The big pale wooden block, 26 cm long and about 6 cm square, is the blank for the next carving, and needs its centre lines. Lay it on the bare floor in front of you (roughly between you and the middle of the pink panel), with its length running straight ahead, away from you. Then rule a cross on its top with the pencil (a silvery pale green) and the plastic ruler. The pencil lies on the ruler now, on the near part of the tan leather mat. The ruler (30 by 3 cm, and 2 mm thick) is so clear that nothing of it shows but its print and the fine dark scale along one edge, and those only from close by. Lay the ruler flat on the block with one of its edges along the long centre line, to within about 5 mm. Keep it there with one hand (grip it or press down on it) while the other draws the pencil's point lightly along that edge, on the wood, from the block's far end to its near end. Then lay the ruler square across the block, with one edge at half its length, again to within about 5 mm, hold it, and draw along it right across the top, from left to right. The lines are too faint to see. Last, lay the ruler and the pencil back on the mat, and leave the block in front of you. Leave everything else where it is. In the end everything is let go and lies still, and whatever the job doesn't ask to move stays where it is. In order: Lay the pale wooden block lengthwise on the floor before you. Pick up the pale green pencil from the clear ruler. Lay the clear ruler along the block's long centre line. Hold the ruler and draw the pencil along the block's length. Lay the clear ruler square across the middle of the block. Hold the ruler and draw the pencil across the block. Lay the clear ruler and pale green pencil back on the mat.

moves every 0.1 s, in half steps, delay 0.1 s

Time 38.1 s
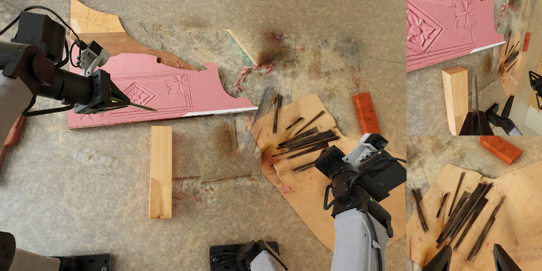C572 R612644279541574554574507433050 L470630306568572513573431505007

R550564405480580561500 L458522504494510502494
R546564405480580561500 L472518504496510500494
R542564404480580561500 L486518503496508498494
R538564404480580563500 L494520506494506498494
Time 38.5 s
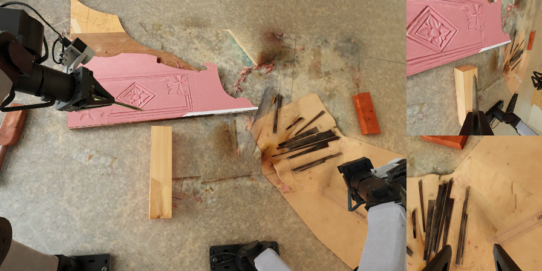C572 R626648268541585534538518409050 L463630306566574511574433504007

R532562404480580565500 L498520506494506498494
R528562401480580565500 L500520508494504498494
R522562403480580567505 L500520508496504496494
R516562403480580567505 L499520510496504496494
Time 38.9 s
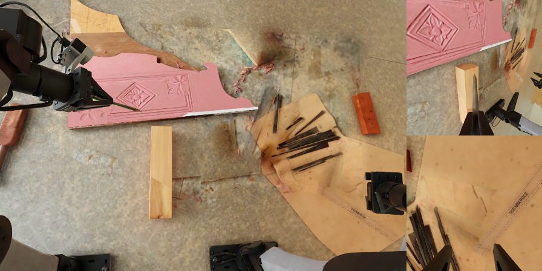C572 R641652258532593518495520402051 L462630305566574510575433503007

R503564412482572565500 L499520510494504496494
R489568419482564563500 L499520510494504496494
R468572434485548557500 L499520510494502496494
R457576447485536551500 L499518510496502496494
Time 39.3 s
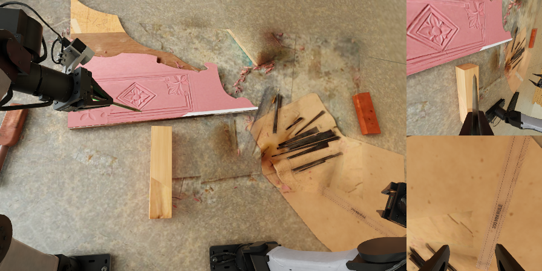C572 R654657248519598507458515410055 L462630305566574510575433503007

R444572463487522543500 L499518510496502496494
R444566473488514535500 L499518510496502496494
R443556477490508529500 L500518508496502496494
R445552477490504527500 L499518510496502496494
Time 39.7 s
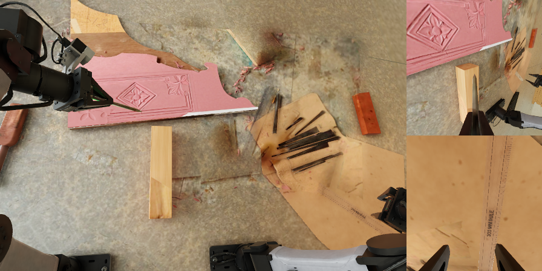C572 R654663245512599505448510415055 L462630305566574510575433503007

R445552477490502527500 L500518508496502496494
R445548477490502527500 L500516508
R447546479490502527500 L500514508
R447546477490502527500 L500514508
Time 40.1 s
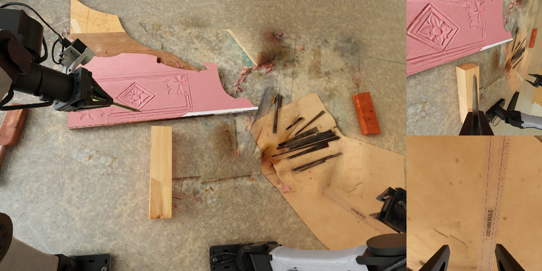C572 R654664245511599504447510416055 L462631305566574509575433503007

R445546477490502527500 L502514508
R445546477490502527500 L502514508
R445546477490502527500 L502514508
R447546477490502527500 L502514508
R447546477490502527500 L502514508
R453540481491502523500 L502510506
R457532481493502522500 L502500504
R459528482493502522500 L502492504
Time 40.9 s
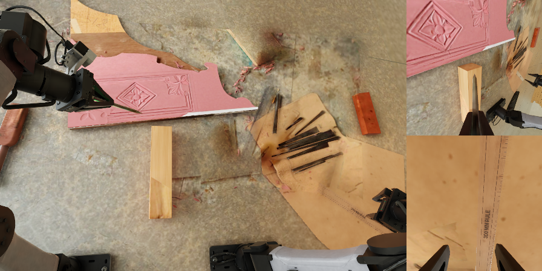C572 R653666244509600504447508416055 L462634306566575507575433504007

R459526484493502520500 L504492502
R459526484493502520500 L504492502
R459526484493502520500 L504494500
R461526484493500520500 L504494500
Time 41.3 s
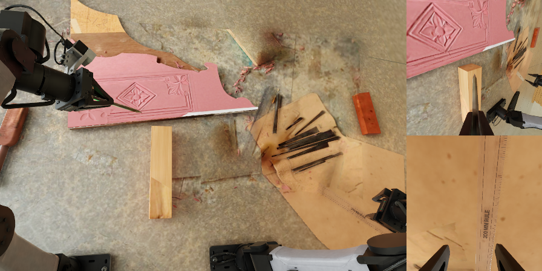C572 R653666244509600503446508416055 L462633306566575508575433504007

R461526484493500520500 L504494500
R463524484493500520500 L504494500
R465522484493500518500 L504494500
R465520486493500518500 L504496500
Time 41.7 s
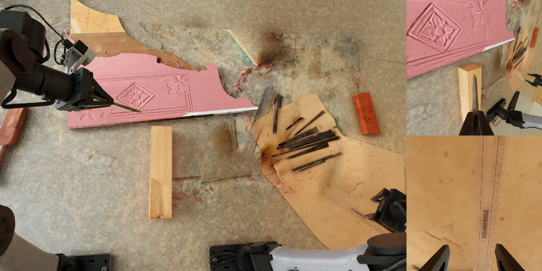C572 R652667244508600503446507416055 L462633306566574508574433503007

R465520486493500518500 L504498500
R465520486493500518500 L502498498
R465520486493500518500
R465520486493500518500
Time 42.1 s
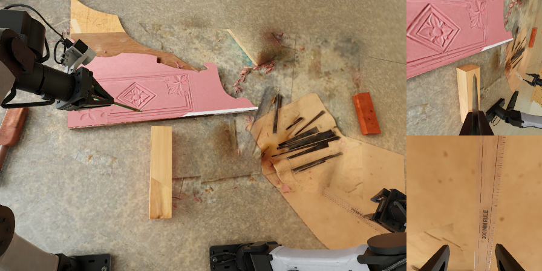C572 R652667244508600503446507416055 L462633307567574508574432503007

R465520486493500518500
R467518486495500516500
R475510490495500512500
R486504493498500508500
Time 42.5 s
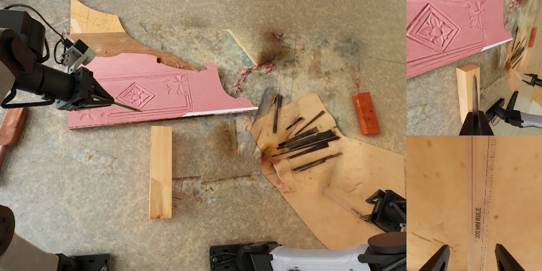C572 R649669243502600501446502416055 L462633306567573508574432503007

R494500496
R496500498
R498496498
R500494500
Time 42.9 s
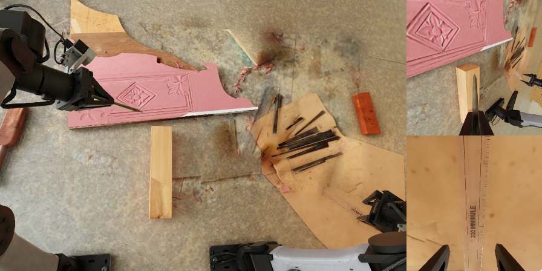C572 R648670242500600500446500416055 L462633306567573508573432503007

R500494500
R502498498
R504502498
R506506496
R510510495
R512510495
R514510497
R518510497
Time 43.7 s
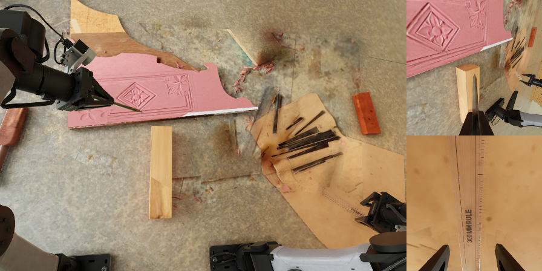C572 R647672241497600499445498417055 L462633306567573508573432503007

R520510499502498494500
R522512499502498492500
R522512501502496492500
R520510503502496492500
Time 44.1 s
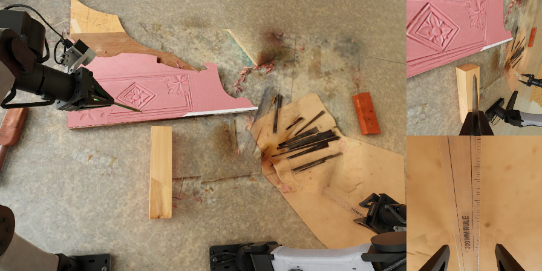C572 R648674240497600499444498417055 L462633306567573508573432503007

R516514503502496494500
R514518503502496494500
R514520503502496494500
R514520503502496494500
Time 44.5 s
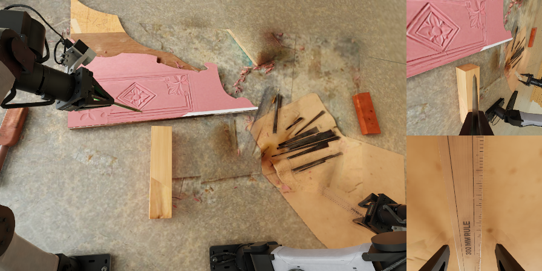C572 R648676240497600499444498417055 L462633306567573508573432503007

R516520503502496494500
R516520503502496494500
R500500500500500500500
R500500500
R502498500
R502496500
R502494500
R502492502
R502492502
R502490502
R502488502
R502484502
R502484502
R502484502
R502484502500500498461
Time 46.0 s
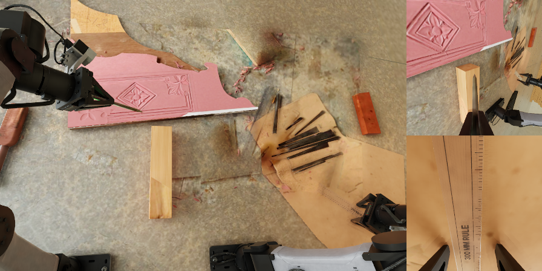C572 R648677240497600499444498417055 L462633306567573508573432503007

R502484502500500498461
R502484502500500498479
R504484504500500498486
R504484504502500498486
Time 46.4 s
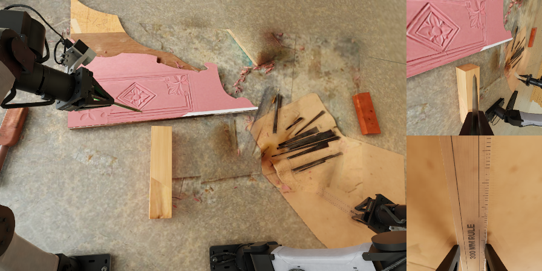C572 R647677240496600499444497417031 L462633306567573508573432503007

R506484504502500496486
R506484504
R506484504
R506484504
R506484504
R506484504
R506484504
R506486504
R506486504
R506486504
R506486504
R506486504
R506486504
R506486504
R508486504
R506490504
R504496504
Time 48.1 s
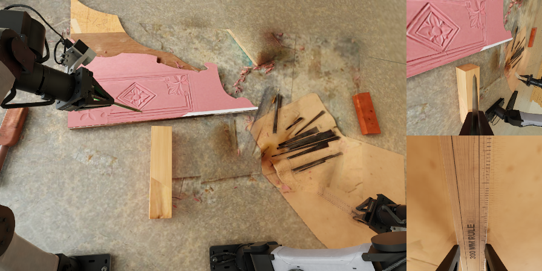C572 R648676240497600499444497417031 L462633306567573508573432503007

R502500502
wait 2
R502496502
R502492502
R502482502
R502472502
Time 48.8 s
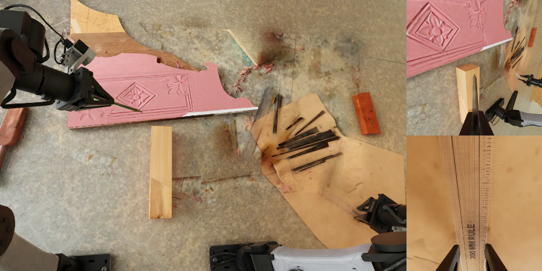C572 R648675240497600499444497417031 L462633306567573508573432503007

R502458502
R500450502
R488448507500496502490
R475450511500492504490
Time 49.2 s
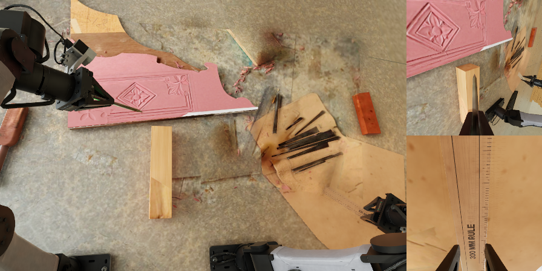C572 R649669240499600499444499417031 L462633306567573508573432503007

R445456523500480504490
R424462540500468504490
R386472559500450504490
R360486570498436506490
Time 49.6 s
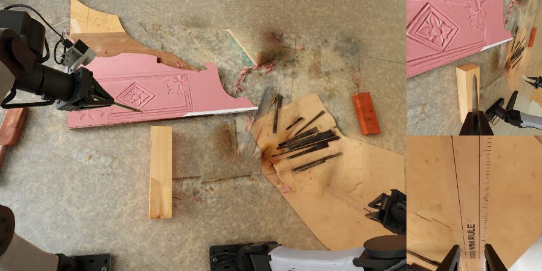C572 R643659244501600500450500413031 L462633306567573508573432503007

R345498573498428508490
R347498575498426506490
R351498575500426504490
R351498573500426504490
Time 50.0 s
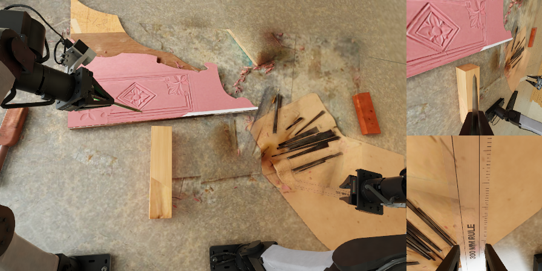C572 R619655257500600500483500401031 L462633306567573508573432503007

R350500571498426504490
R348502569498428506490
R344504561496428506490
R345504553496430506490
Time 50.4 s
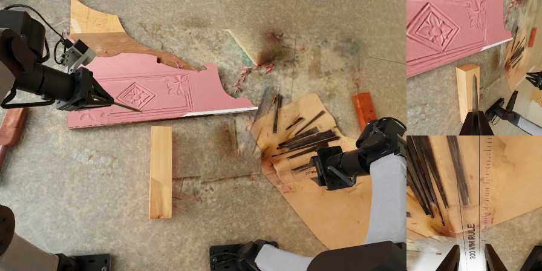C572 R595652271501600501522501402031 L462633306567573508573432503007

R342508533494430506490
R341510517494432504490
R336514492494432504490
R335516478494432504490
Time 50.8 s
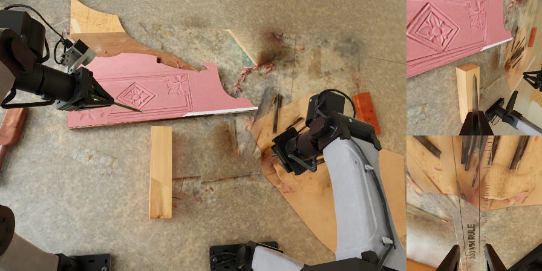C572 R568650279501600502557501418031 L462633306567573508573432503007

R336518468494434502490
R338520466494436502490
R338522464492438502490
R340524465492440500490
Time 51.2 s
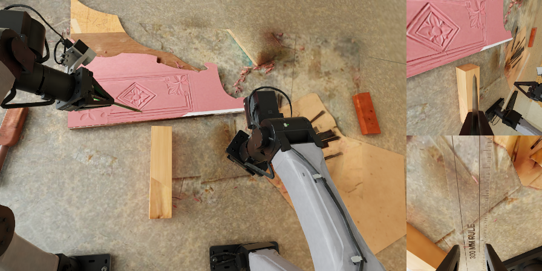C572 R540649276500600503585502447031 L462633306567573508573432503007

R342524469494440500490
R339524477494440500490
R353528485496446500490
R366532490496452500490
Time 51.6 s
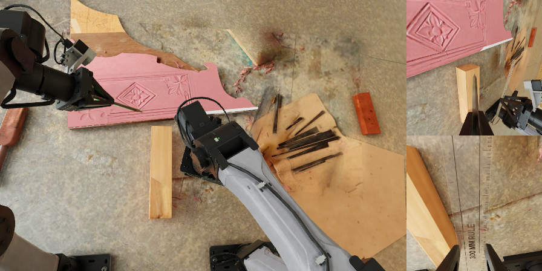C572 R514650270499600501598501481031 L462633306567573508573432503007

R400546494498464500490
R422554501498472500490
R450558505500482500490
R465558510500488502490
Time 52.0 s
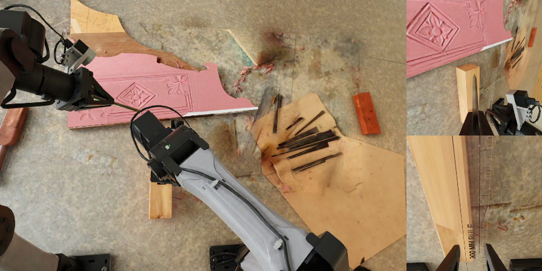C572 R500654267501600499600499499031 L462633306567573508573432503007

R475552513502492502490
R483550509500492502490
R488550503496492498490
R490546499496492498490
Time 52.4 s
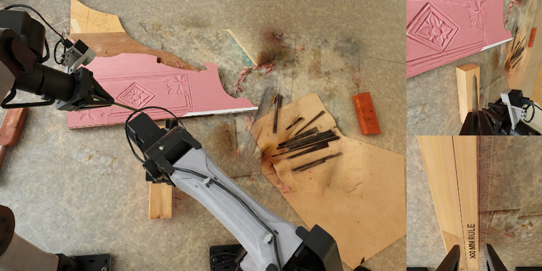C572 R498656269499600502600501500031 L462633306567573508573432503007

R492542500496492498490
R492538500496492498490
R494538498496492498490
R494538498496492498490
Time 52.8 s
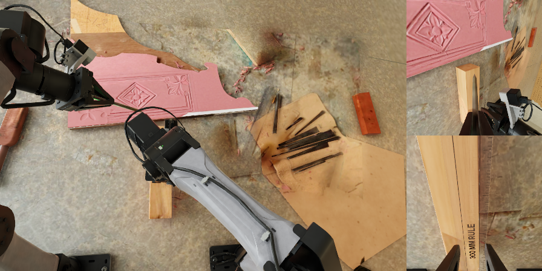C572 R497657269499600502600501500031 L462633306567573508573432503007

R494538498496492498490
R494538498496492498490
R494538498496492498490
R494532498496494498490
R494520498
R492508500
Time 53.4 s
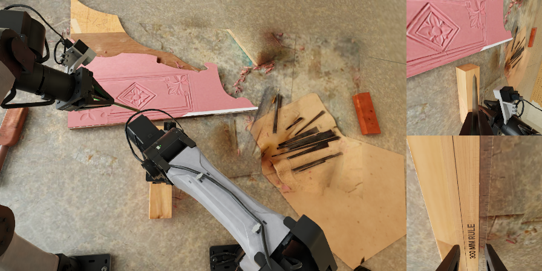C572 R497661269500600500600500502031 L462633306567573508573432503007

R494502500
R496502498
R496502496
R496502496
R498502496
R498502498
R498502498
R498502498
R498502498
R498502498
R498502498
R498502498
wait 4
R498502500
hold
R498506500
R498508502502502502490
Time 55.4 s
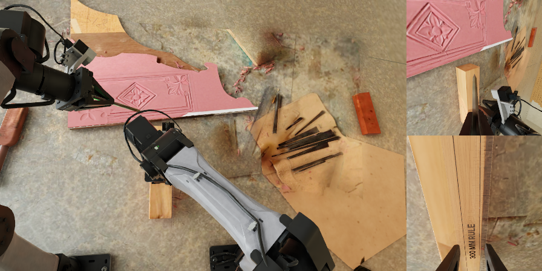C572 R497662269500600500600500503031 L462633306567573508573432503007

R496510502
R496512502502504502490
R496508502504504502490
R498506502502504502490
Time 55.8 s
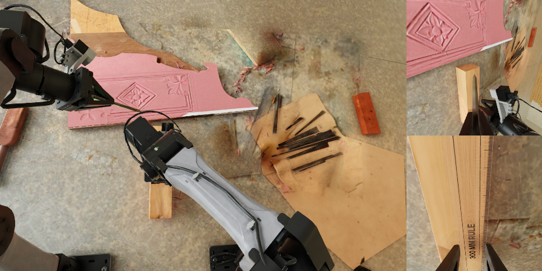C572 R496663269499600501600501504031 L462633306567573508573432503007

R500504500
hold
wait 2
R502506500
R502512500498506498490
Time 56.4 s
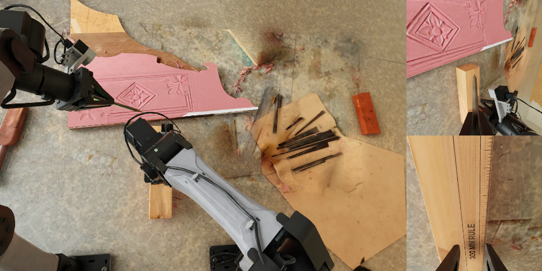C572 R496664269499600501600501504031 L462633306567573508573432503007

R502514500498504496490
R504516500496504496490
R504520500496504494490
R500500500500500500490
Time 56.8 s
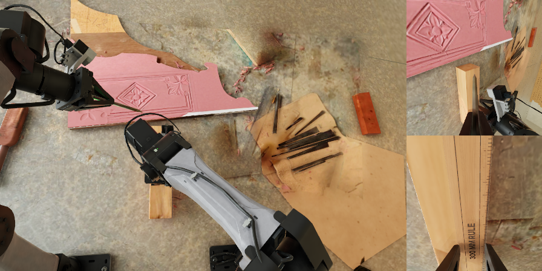C572 R496665268499600499600501504031 L462633306567573508573432503007

hold
R500498500
R500496500
R500494502
R500492502
R500490502
R500490502
R500488502
R500486502
R500486502
R500486502502500500517
R502486502502500500517
R500486502500500500513
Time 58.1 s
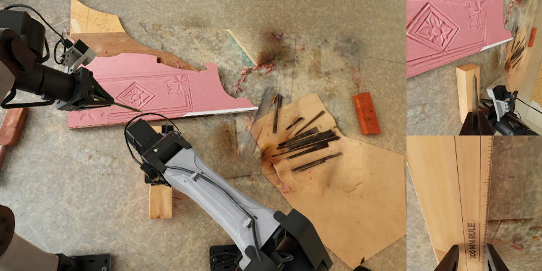C572 R496665268499600499600501504039 L462633306567573508573432503007

R500486502
R500486502
R500486502
R498464506506500506500
R496446508511500511500
R496428508517500517500
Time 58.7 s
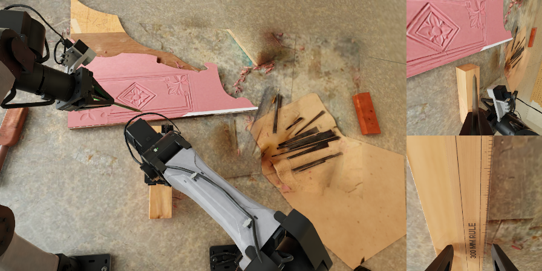C572 R496664268499600500600501504046 L462633306567573508573432503007

R496414508521500519500
R498432506515500515500
R502458502510500509500
R502478500504500504460
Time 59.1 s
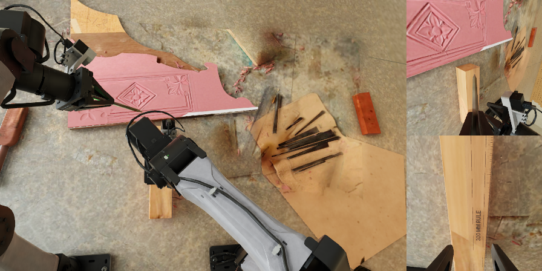C572 R495655269491599508600509504046 L462633306567573508573432503007

R502482500502500502460
R502482500502500502475
R502482500
R502482502
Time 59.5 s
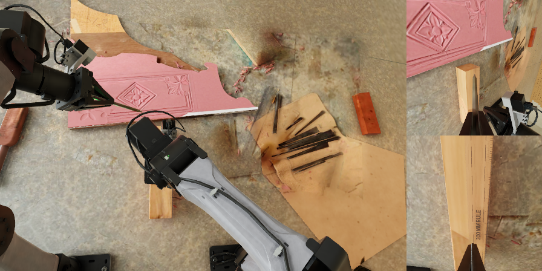C572 R495655269491599508600509504000 L462633306567573508573432503007

R502482502
R502482502
R500482502
R500482504
R502504502498500498500 L502504500
R504528500492500492500 L504506500498502500494
R504536498491500489500 L512512499498504500494
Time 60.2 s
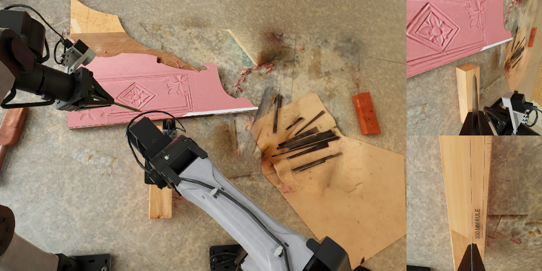C572 R495655269491599507600508504000 L462633306567573508573432503007

R506544498489500487500 L518520497496506500494
R504538498489500489500 L528530496494508500494
R504534498491500489500 L536540494490510499494
R504532496490500491500 L544550495488514499494
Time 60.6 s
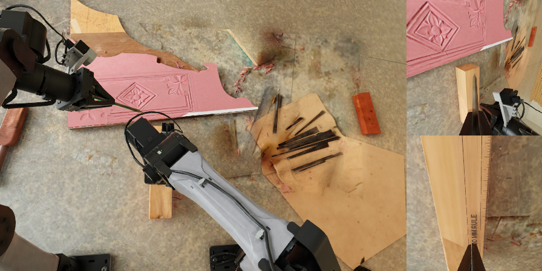C572 R496661268497600502600503504000 L463633306568573507573432503007

R506532496490500491500 L544554495490514499494
R513536491491500489500 L538548496492512500494
R519544485489500487500 L534540498494510500494
R525552477487500487500 L526530502496508500494
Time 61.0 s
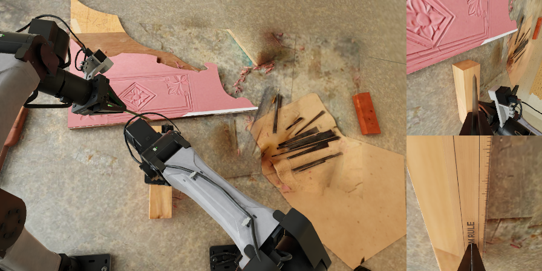C572 R496664268500600498600500504000 L469639305568573498573432503007

R534566470483500483500 L522528501498506500494
R542580460479500481500 L516522503
R549592451477500477500 L512518503
R547588455477500479500 L510516503
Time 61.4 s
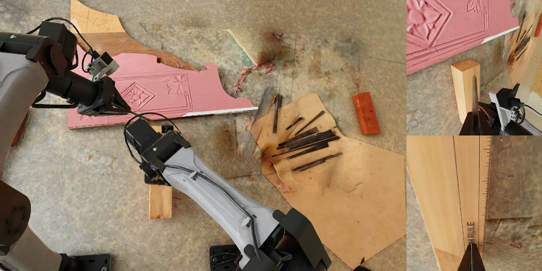C572 R496664268500600498600500504000 L471641305568573496574432502007

R547586457477500477500 L510516501
R547586457477500477500 L510516501
R547586457477500477500 L510516501
R545586457477500477500 L510516501
R547586457477500477500 L510516501
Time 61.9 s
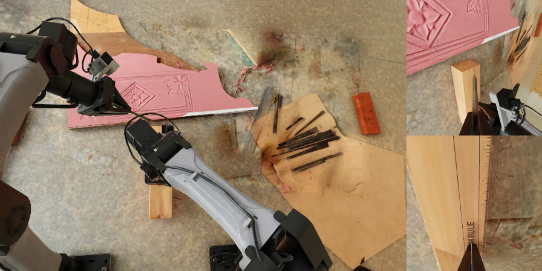C572 R496665268500600499600500504000 L471641305568573497574432502007

R547586457477500477500 L510514501
R545584457477500479500 L506512500
R547586457477500477500 L502506502
R547586457477500477500
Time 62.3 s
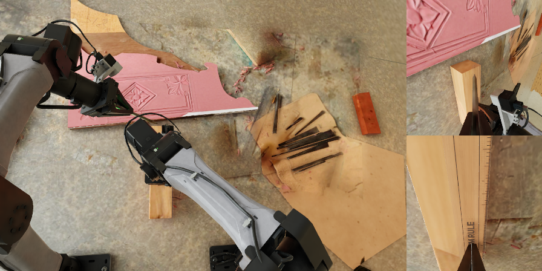C572 R496665268500600499600500504000 L472642305568573495574432501007

R547586455477500477500
R547586455477500477500
R547586455477500477500 L500506502
R547586455477500477500 L500510502498500500494
R547586455477500477500 L500512502496500500494
R547586455477500477500 L500514500
R547586455477500477500 L500514500496500500494
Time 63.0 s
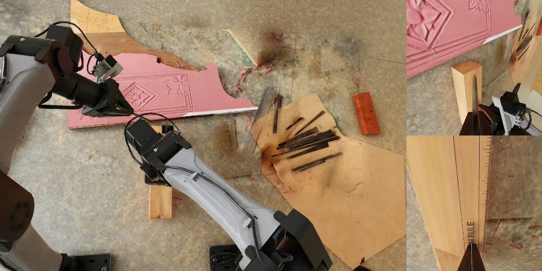C572 R496665268500600499600500504000 L472644305568573494574432502007

R547586455477500477500 L500510500496500500494
R547586455477500477500 L500510500
R547586455477500477500 L500510500
R547586455477500477500 L500506500
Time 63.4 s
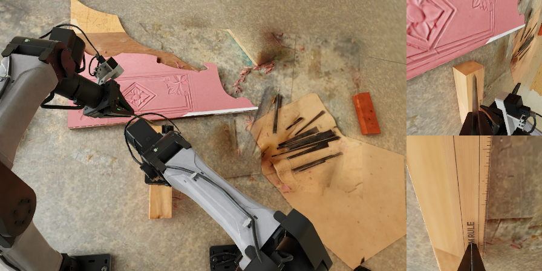C572 R496665268500600499600500504000 L472646305568573493574432504007

R547586455477500477500 L500504500498500500494
R547586455477500477500 L500506498
R547586455477500477500 L500508498
R547586455477500477500 L500508498496500500494
